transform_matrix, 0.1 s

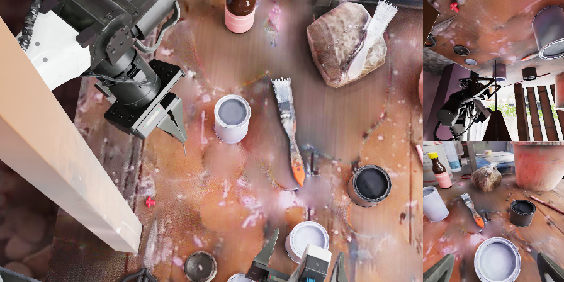R 213 -127 79, 96 -1 -29, -2 -100 -3, 93. L 283 92 185, -21 -59 -78, 95 -30 -2, 0. Camera 68 -33 980, 27 10 -96, 34 -94 0
right matrix: 0.285 -0.015 0.958 0.213 -0.034 -0.999 -0.006 -0.127 0.958 -0.031 -0.285 0.079; gripper: 0.093
left matrix: 0.223 0.953 -0.206 0.283 0.751 -0.302 -0.587 0.092 -0.622 -0.024 -0.783 0.185; gripper: 0.000

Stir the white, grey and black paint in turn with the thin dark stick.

right matrix: 0.315 0.007 0.949 0.222 0.003 -1.000 0.007 -0.127 0.949 0.000 -0.315 0.048; gripper: 0.094
left matrix: 0.220 0.954 -0.206 0.283 0.751 -0.300 -0.587 0.092 -0.622 -0.025 -0.783 0.185
